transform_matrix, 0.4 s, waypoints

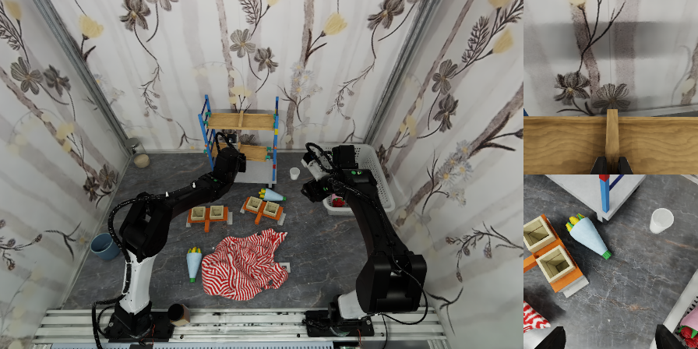R 372 -238 217, 50 35 -79, 58 -82 0, 59. L 562 29 194, 95 -12 -28, -13 -99 -1, 10. Camera -123 -67 891, 63 0 -77, -1 -100 0
right matrix: 0.646 0.576 0.500 0.372 0.455 -0.817 0.353 -0.238 0.612 -0.001 -0.791 0.217; gripper: 0.059
left matrix: 0.272 -0.131 0.953 0.562 -0.050 -0.991 -0.122 0.029 0.961 -0.014 -0.276 0.194; gripper: 0.010

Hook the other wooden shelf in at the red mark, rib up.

right matrix: 0.651 0.571 0.500 0.373 0.452 -0.821 0.349 -0.238 0.610 -0.001 -0.792 0.217; gripper: 0.060
left matrix: 0.280 -0.045 0.959 0.565 -0.018 -0.999 -0.042 0.010 0.960 -0.006 -0.281 0.192; gripper: 0.000
